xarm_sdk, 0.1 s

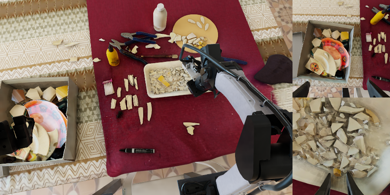R 384 -257 27, 20 4 -98, 37 -93 4, 25. L 273 281 315, 50 3 -87, 2 -100 -2, 92. Camera 153 -22 743, 30 -4 -95, -17 -98 -1
right.set_servo_cartesian([384.0, -256.5, 27.5, 177.9, -11.5, 22.1])
right.set_gripper_position(228)
left.set_servo_cartesian([273.4, 281.0, 314.8, -178.5, -29.8, 0.3])
left.set_gripper_position(850)

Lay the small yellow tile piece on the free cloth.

right.set_servo_cartesian([385.5, -255.5, 23.6, 179.3, -12.3, 22.8])
right.set_gripper_position(233)
left.set_servo_cartesian([273.5, 281.0, 314.9, -178.5, -29.8, 0.3])
